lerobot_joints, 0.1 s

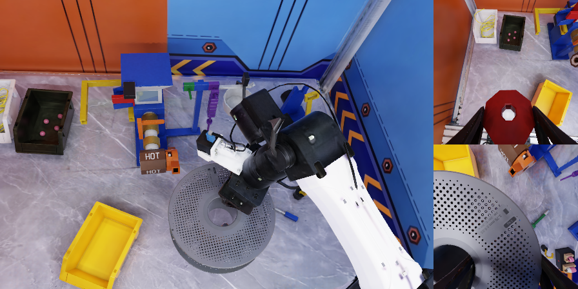R joints 30 91 109 -94 -7 -26, 247 -138 272, 15 20 -97, 83 -56 1, 76. L joints 8 56 83 -79 2 2, 212 327 299, 60 5 -80, 8 -100 0, 64. Camera 6 2 847, 50 -16 -85, -9 -99 14
{"right_j1.pos": 30.4, "right_j2.pos": 91.5, "right_j3.pos": 108.9, "right_j4.pos": -93.6, "right_j5.pos": -6.6, "right_j6.pos": -25.8, "right_grip.pos": 80, "left_j1.pos": 7.7, "left_j2.pos": 56.3, "left_j3.pos": 82.6, "left_j4.pos": -78.6, "left_j5.pos": 1.9, "left_j6.pos": 2.3, "left_grip.pos": 68}

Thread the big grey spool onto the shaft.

{"right_j1.pos": 26.7, "right_j2.pos": 89.2, "right_j3.pos": 107.2, "right_j4.pos": -93.7, "right_j5.pos": -9.7, "right_j6.pos": -30.5, "right_grip.pos": 65, "left_j1.pos": 7.7, "left_j2.pos": 56.3, "left_j3.pos": 82.6, "left_j4.pos": -78.6, "left_j5.pos": 1.9, "left_j6.pos": 2.3, "left_grip.pos": 54}
